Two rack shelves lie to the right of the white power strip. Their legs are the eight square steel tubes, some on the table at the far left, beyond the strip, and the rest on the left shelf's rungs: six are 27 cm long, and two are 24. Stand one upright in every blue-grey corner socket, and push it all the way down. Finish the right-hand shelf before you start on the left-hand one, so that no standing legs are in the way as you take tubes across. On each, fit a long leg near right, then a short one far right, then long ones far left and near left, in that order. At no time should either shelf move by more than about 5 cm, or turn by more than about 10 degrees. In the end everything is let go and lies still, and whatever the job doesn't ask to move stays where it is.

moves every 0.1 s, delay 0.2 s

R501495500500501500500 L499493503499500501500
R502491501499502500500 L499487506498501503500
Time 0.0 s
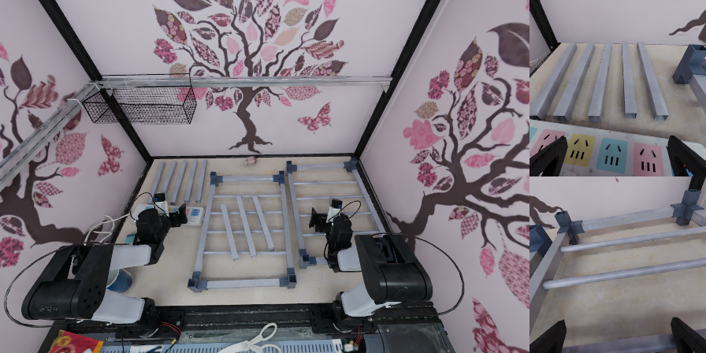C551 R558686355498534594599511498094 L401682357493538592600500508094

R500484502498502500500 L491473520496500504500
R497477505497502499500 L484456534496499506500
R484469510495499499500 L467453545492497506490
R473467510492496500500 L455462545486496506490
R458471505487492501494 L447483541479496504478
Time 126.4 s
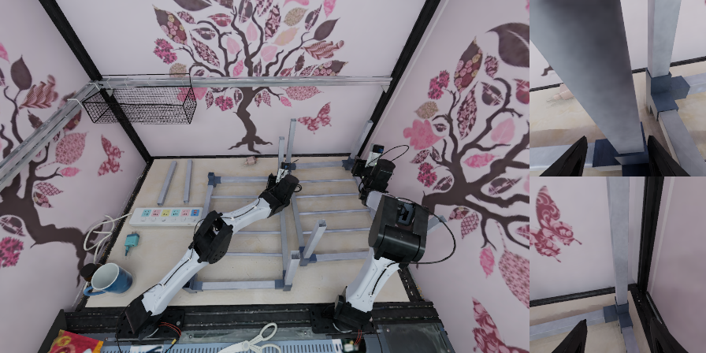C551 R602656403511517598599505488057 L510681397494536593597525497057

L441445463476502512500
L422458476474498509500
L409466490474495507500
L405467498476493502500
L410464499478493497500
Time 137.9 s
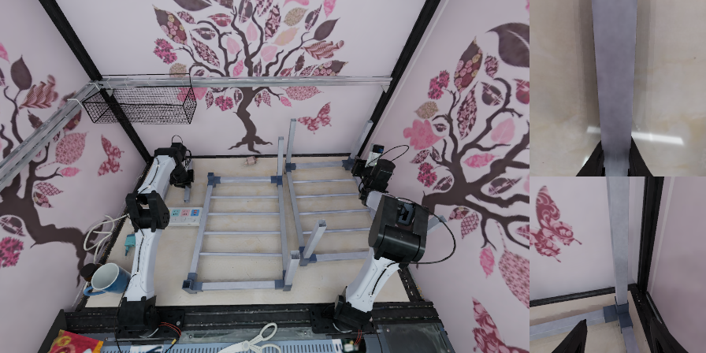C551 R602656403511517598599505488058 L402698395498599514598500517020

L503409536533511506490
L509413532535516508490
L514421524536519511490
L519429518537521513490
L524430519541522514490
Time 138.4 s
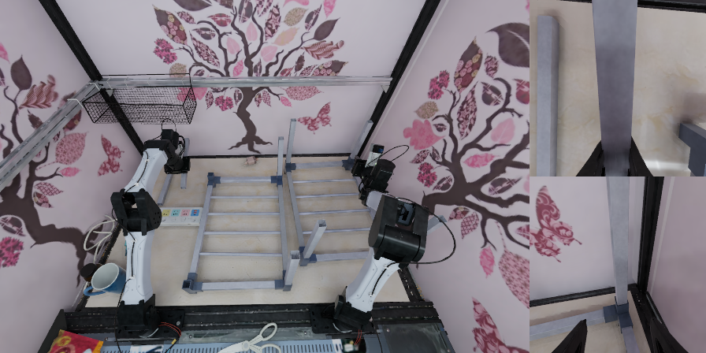C551 R602656403511517598599505488058 L402676402497591541600500506020

L527430519545521515490
L526429515547520516490
L524428512548517515490
L521425509550515515490
L519425505551512513490
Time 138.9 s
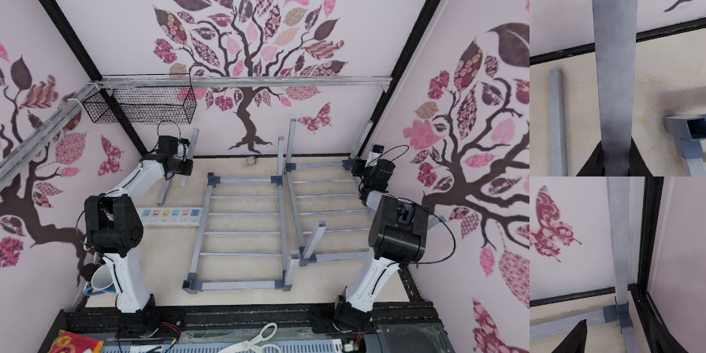C551 R602656403511517598599505488058 L411667399501572569597516483020

L518425500551510512490
L516424495551506508490
L514423491551503505490
L508431486547498496490
L503438482543495488490
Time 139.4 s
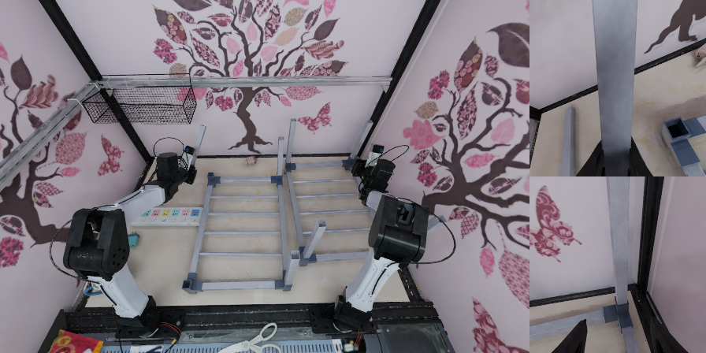C551 R602656403511517598599505488058 L417661395504541591592535480020

L497452483535492483490
L494462485528491480490
L495467490522493483490
L497475493517495487490
L499477495514497492490
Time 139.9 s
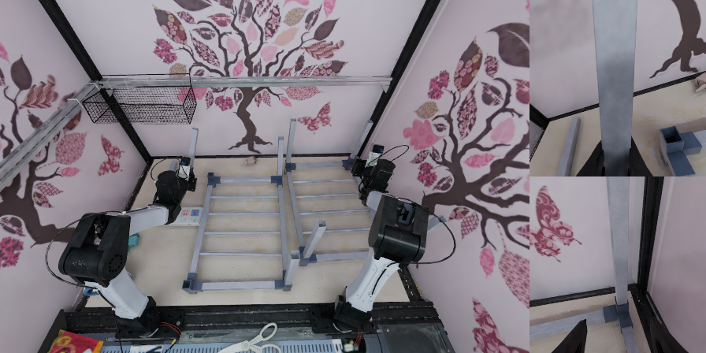C551 R602656403511517598599505488058 L416659390501518598596526495020

L500480496511498495490
L501482497510499497490
L501483496509499497490
L501483496509499497490
L501484496509499498490
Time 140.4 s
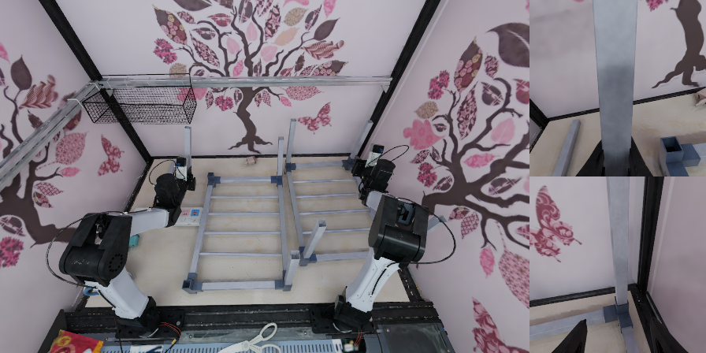C551 R602656403511517598599505488058 L416658390500513599598522497020

L502484497508499498490
L502483499507500499490
L502485499506500499490
L500489499505500499490
L500492499
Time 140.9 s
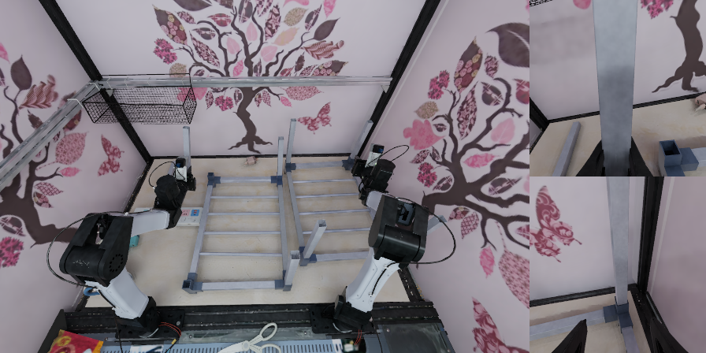C551 R602656403511517598599505488058 L416656389499508600598520499020

L500495499
L500497500
hold
hold
L507496507498499500490
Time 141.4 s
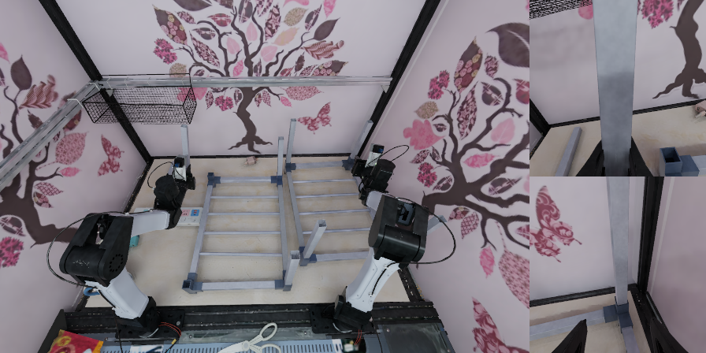C551 R602656403511517598599505488058 L416654389499505600598520500020

L514492514498498501490
L527489523
L536487531500499500490
L535502532497500500490
L530518529494500501490
L519524522493499501490
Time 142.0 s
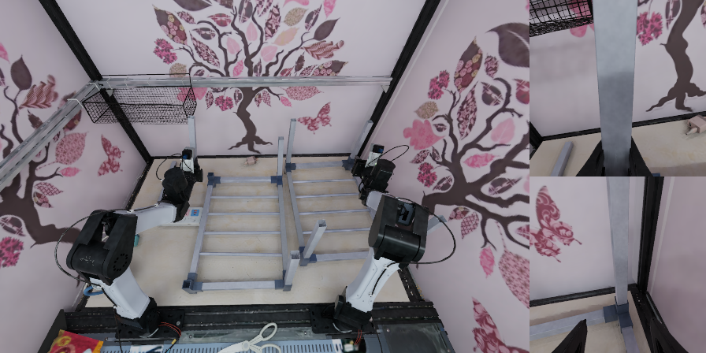C551 R602656403511517598599505488058 L428646396500501600598519499020

L513522518494499501490
L507518513496499501490
L504516510497499501490
L502519507
L501521506
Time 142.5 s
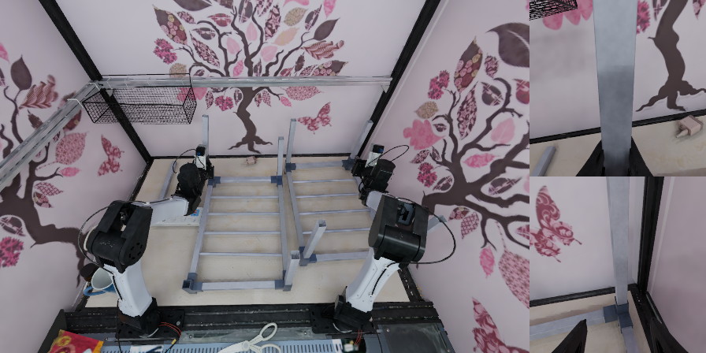C551 R602656403511517598599505488058 L433652401501506600598519498020

L502522506
L501524505
L501523503
L501523502
L502520501
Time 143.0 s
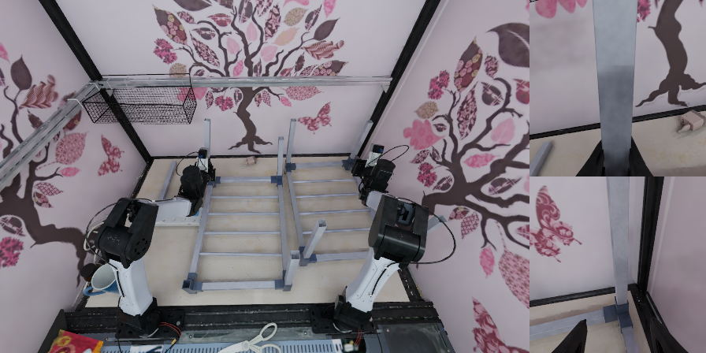C551 R602656403511517598599505488058 L434657402500506600598520499020

L503518502
L506516502
L508516502
L511516503497500501490
L513517503497500501490
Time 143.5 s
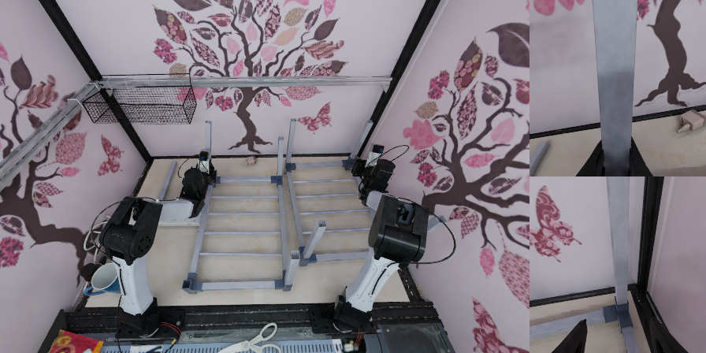C551 R602656403511517598599505488058 L435659402500505600598519499020

L510517504497500501490
L506517505496500501490
L505517505496500501490
L505517505496500501490
L505517505496501501490
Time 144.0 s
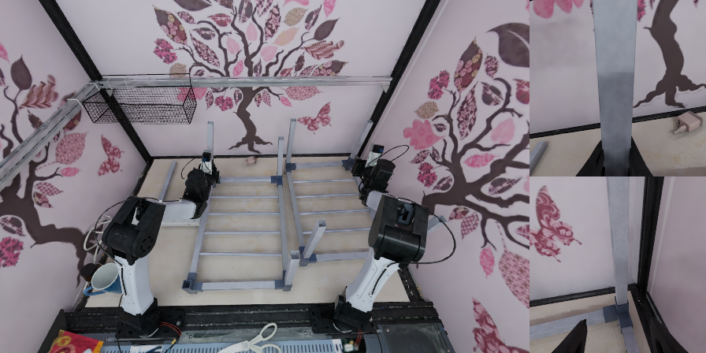C551 R602656403511517598599505488058 L437659401499503600598519500020

L505517505495501501490
L505516504495501501490
L505516502495502501490
L505516500495502501490
L505515499495502501490
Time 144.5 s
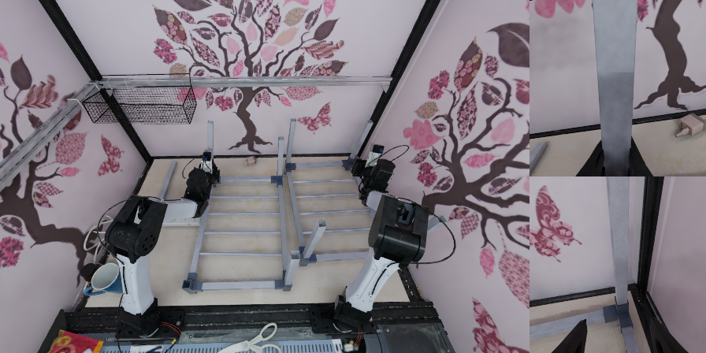C551 R602656403511517598599505488058 L437659403497503600598519502020

L505515499495502501490
L505515499495502501490
L505515499495502501490
L504514499495502501490
L504514499495502501490
L504514499496502501490
L505514499496502501490
L505514499496502501490
L504514499496502501490
L504514499496502501490
L504513502496502501490
L504512506496502501490
L504513507496502501490
L504506506498502499490
L501506503500502498490
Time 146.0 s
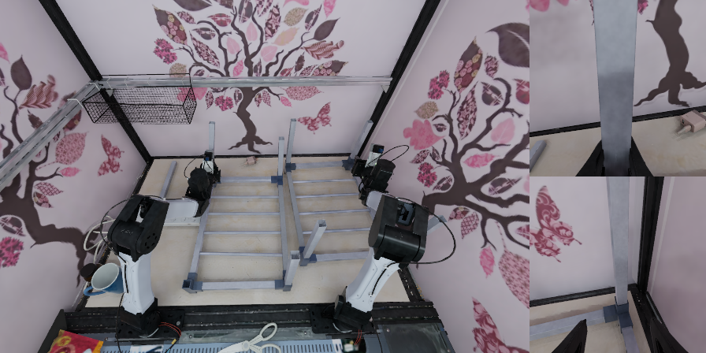C551 R602656403511517598599505488058 L437661404498505600598520501020

L500506500501502497490
L496506497504502495490
L494506494506502492490
L490506491508502489490
L487506489509501487490
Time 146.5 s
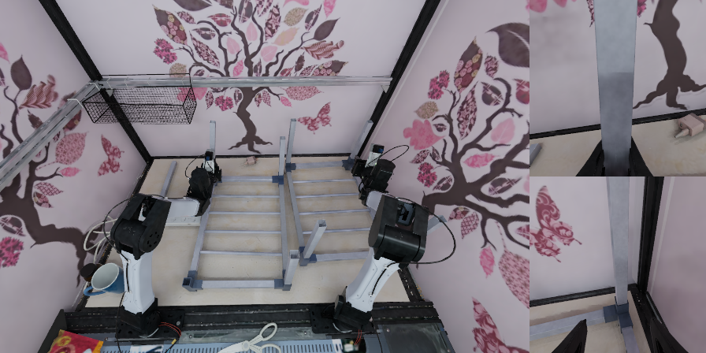C551 R602656403511517598599505488058 L438661405499501600599517501020

L486506488510501488490
L486506488509501489490
L487507489507500492490
L489507491506500494490
L490506493504499496490
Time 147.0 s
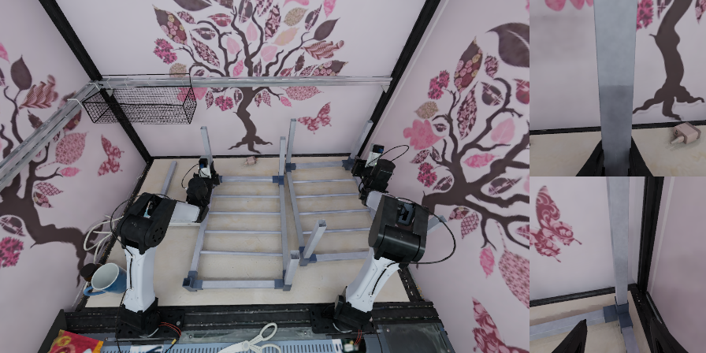C551 R602656403511517598599505488058 L435665402500492600600504500020

L491509494503499498490
L492509495
L492509496
L492509497
L492509497
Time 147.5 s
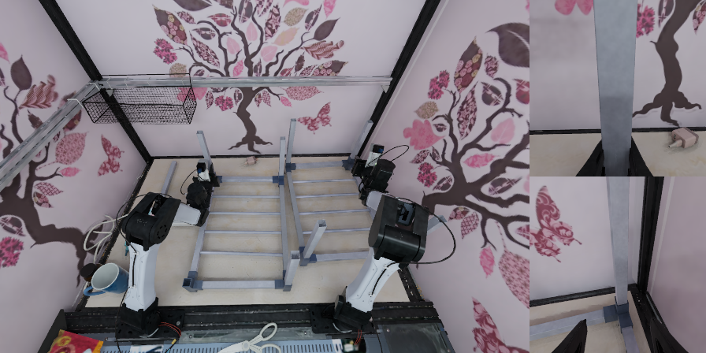C551 R602656403511517598599505488058 L434665401500485599600501500020

L493509498497499500490
L495509498497499500490
L496509498497499501490
L496509499497499501490
L497509499496499501490
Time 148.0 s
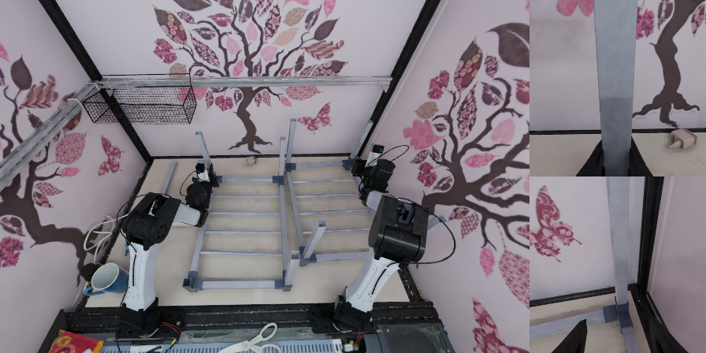C551 R602656403511517598599505488058 L434665401501484599600500499020

L498509500496499502490
L498509500496499502490
L498509500496499502490
L498509500496499502490
L498509500496499502490
L498509500496499502490
L498509500496499502490
L498498500497499501539
L499487500498499501539
L499479500500499500529
L500451502509499498500
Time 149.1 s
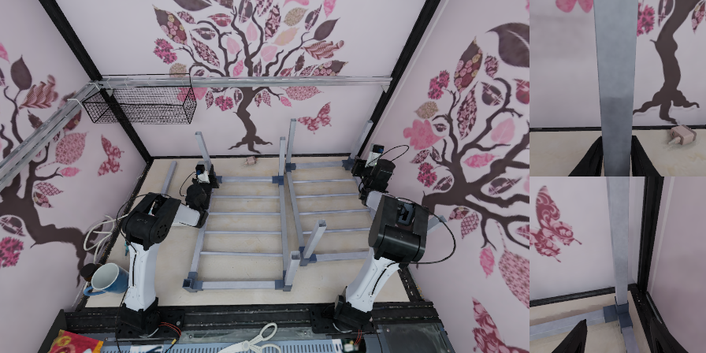C551 R602656403511517598599505488058 L434673399501494600600502499057

L504431497513504498500
L508417492515508498500
L505417476510514500500
L498425464505517503500
L462450476497508506500
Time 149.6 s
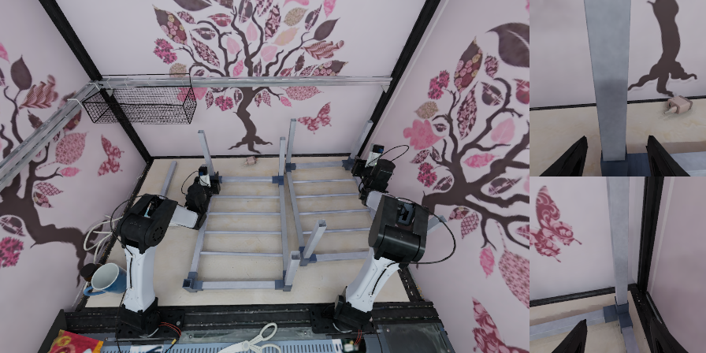C551 R602656403511517598599505488058 L436672396509504600600504491057

L432471497492498508500
L417471530494491508500
L417465550496488508500
L429449569502490508500
L434451575503491508500
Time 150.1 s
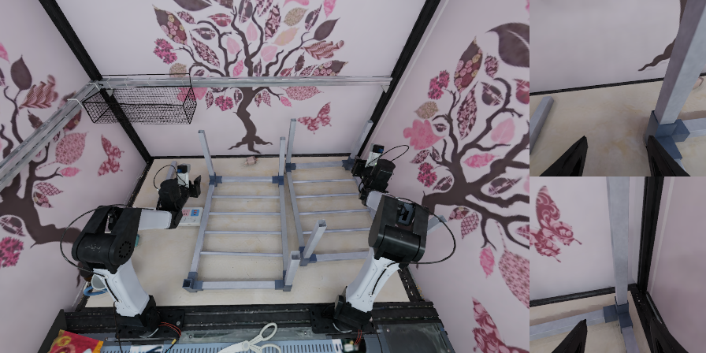C551 R602656403511517598599505488058 L410672393505527596600505493057

L436470570499492507500
L435482565497492505500
L441493556495494502500
L447497549494496500500
L463510532492499498500
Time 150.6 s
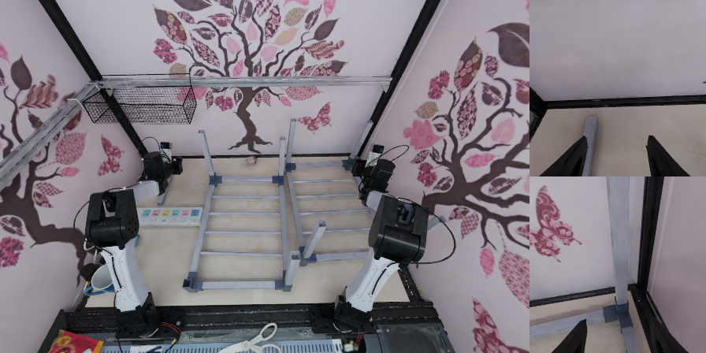C551 R602656403511517598599505488058 L384674420493538592600507505057

L474520521491500496500
L486515510494501498500
L492502509499501500500
L493477512506500502500
L492456518512500504500
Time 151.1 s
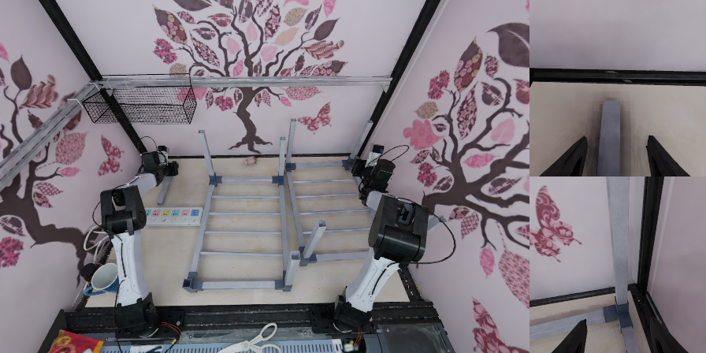C551 R602656403511517598599505488058 L375698423496562579600499505057

L491452520514500504500
L491453520514499504500
L491453520514499504500
L490453520514499505500
L491456518513500504500
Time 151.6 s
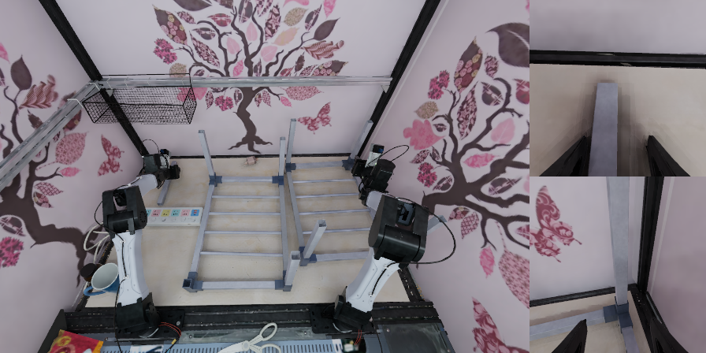C551 R602656403511517598599505488058 L376699423497562578600499505057

L492464514511500504500
L494474509508500503500
L496482505505500503500
L499486503504500502500
L500488502503500502500
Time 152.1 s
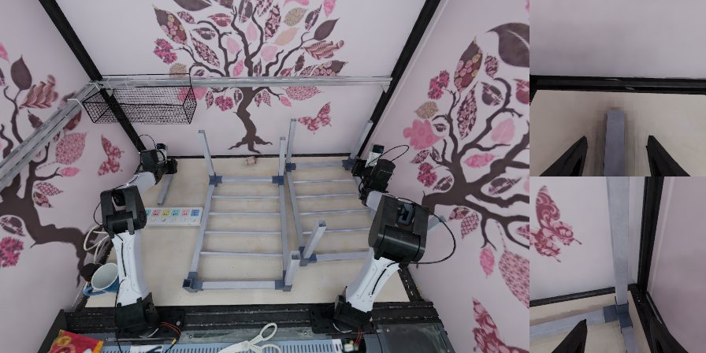C551 R602656403511517598599505488058 L373691427495555583600500506057

L500490501
L500492500
L501493500
L501493500
L500494499
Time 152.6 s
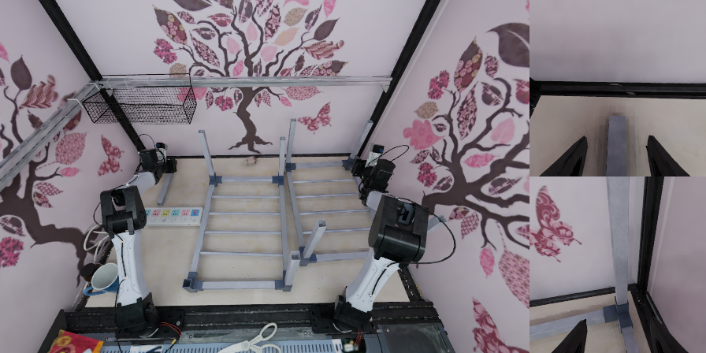C551 R602656403511517598599505488058 L373690428495553585600501505057

L501495499
hold
L501503499
L501507499
L501507499
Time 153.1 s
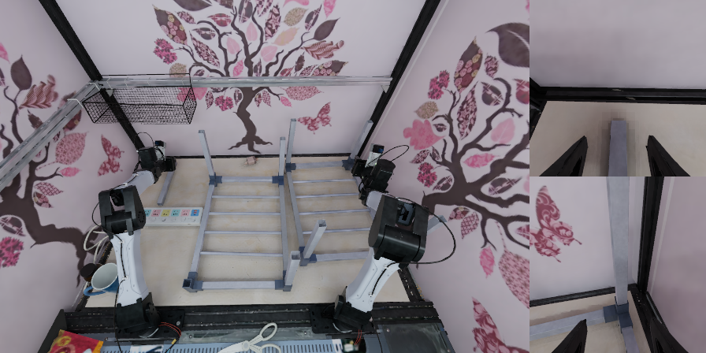C551 R602656403511517598599505488058 L373686428494551586600502506057

L501507499
L501513495493501499500
L500518492487501498500
L500526491485501498500
L500531492485502498500
L500545491486501498500
L500557489485501497500
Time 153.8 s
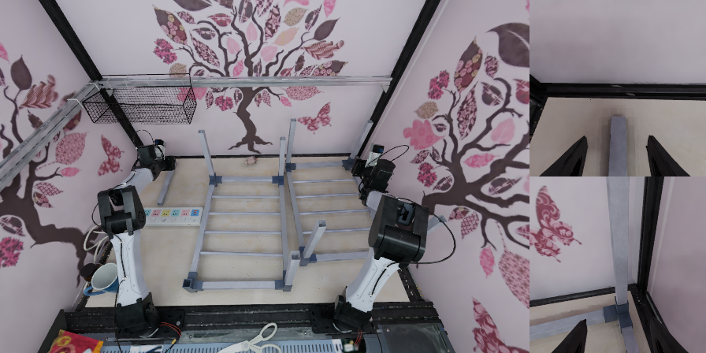C551 R602656403511517598599505488058 L373684427495557582600502505057

L500556490487501497500
L500547492490500497500
L499533495493500498500
L499525497495500498500
L499525497495500498500
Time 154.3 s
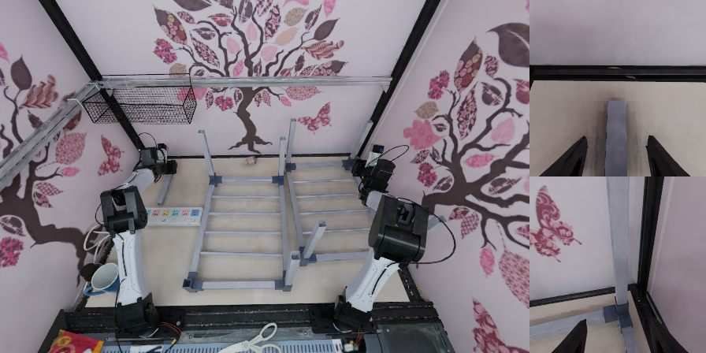C551 R602656403511517598599505488058 L373693425496564577600502504057

L499524497495500498500
L499525497495500498500
L499523497496500498500
L499517497496500499500
L499508498
hold
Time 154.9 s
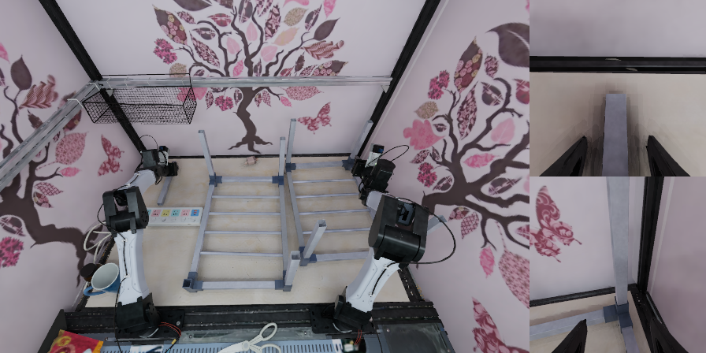C551 R602656403511517598599505488058 L374699424496567574600501504057

L499500500500500500460
L499499500501500500460
L499499501501500500461
L500499501501500500480
L501499501501501500481
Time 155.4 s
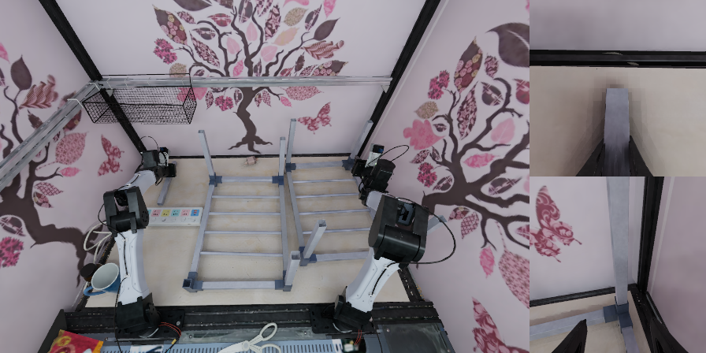C551 R602656403511517598599505488058 L373699424496568574600501504020

L501500501501501500481
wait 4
L499484500500497499490
L498467500500494498490
L504445490497488491490
L511424482495482486490
L529411459490478478490
L545399442487476473490
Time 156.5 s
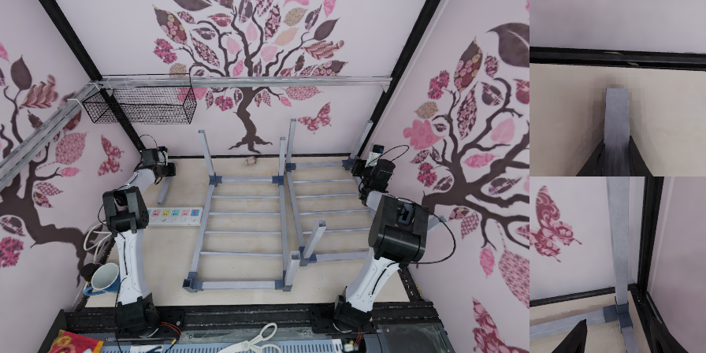C551 R602656403511517598599505488058 L373697422497572570599494510020

L557409424483475469490
L562434409478475466490
L561468397471474464490
L557489391466474463490
L555493389465473464490
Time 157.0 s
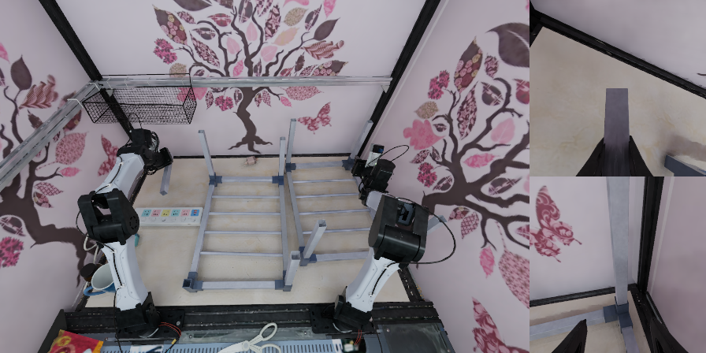C551 R602656403511517598599505488058 L391665400506580559586465537020

L555488388466472466490
L555481388467472468490
L558479388467472469490
L557482387465472471490
L555486385462472472490
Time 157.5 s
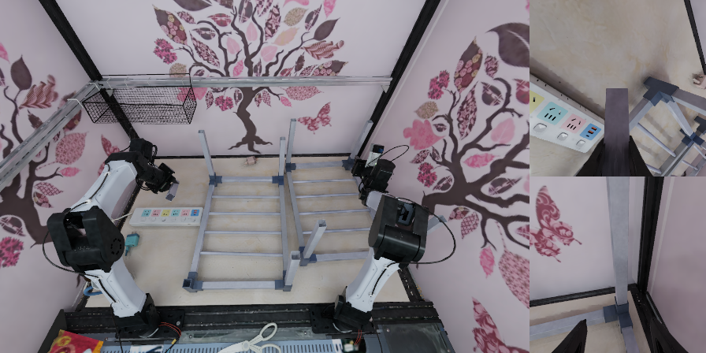C551 R602656403511517598599505488058 L410662364527590534553457573020

L554488384460473473490
L553489383458473474490
L550491383456475476490
L547492383455478478490
L539497395458482482490
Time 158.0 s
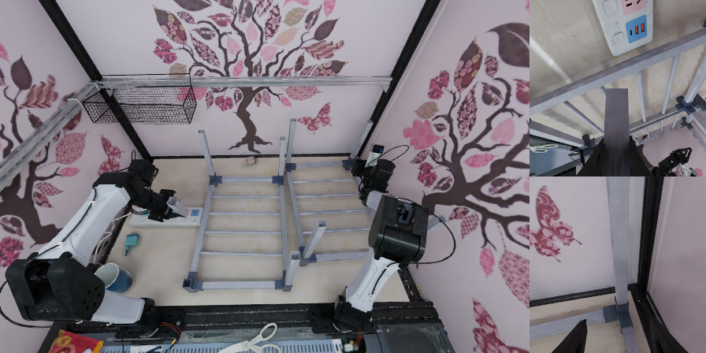C551 R602656403511517598599505488058 L429659327549586513517476595020

L532501406460486486490
L521504430468490491490
L513507447473493494490
L507504463480495497490
L504501470484497498490
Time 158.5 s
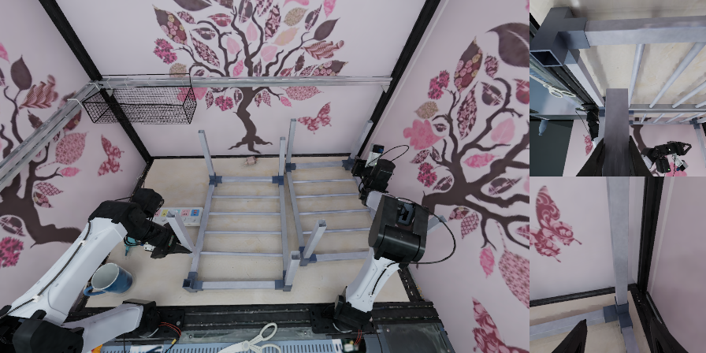C551 R602656403511517598599505488058 L440660302562578495503504600020

L504497475487498498490
L503496476488498499490
L503497476488498499490
L502497476488499499490
L502497477488499499490
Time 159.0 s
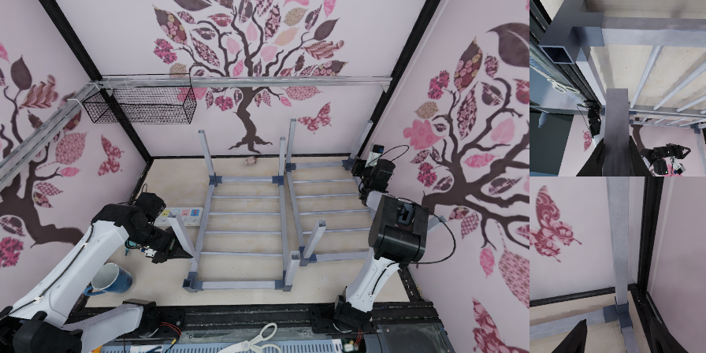C551 R602656403511517598599505488058 L441661300563577493502508600020

L500498481489499500490
L500499485492499500490
L499499490495500500490
L499500494497500500490
L500500498
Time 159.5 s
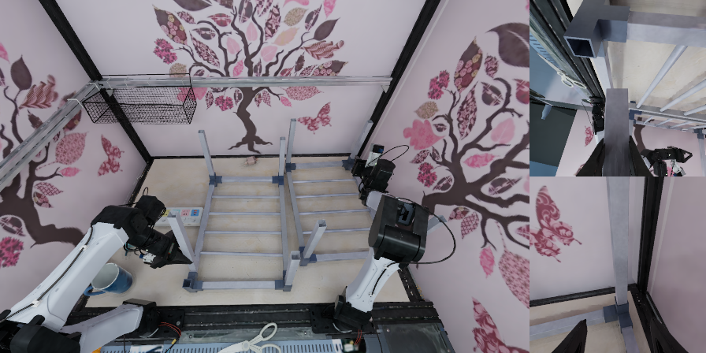C551 R602656403511517598599505488058 L442661295564576487500517599020

hold
hold
hold
L493502491498500506490
L486504479495499511490
L482505473496499514490
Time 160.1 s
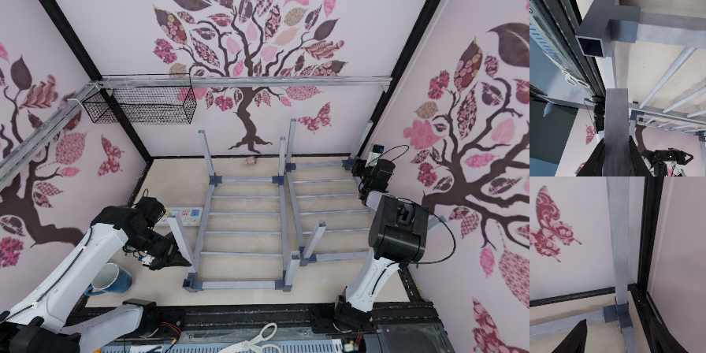C551 R602656403511517598599505488058 L442660294564575485500519598020

L480507470499500515490
L484508478502500512490
L488510487504501509490
L491514496502500507490
L493518501501500506490
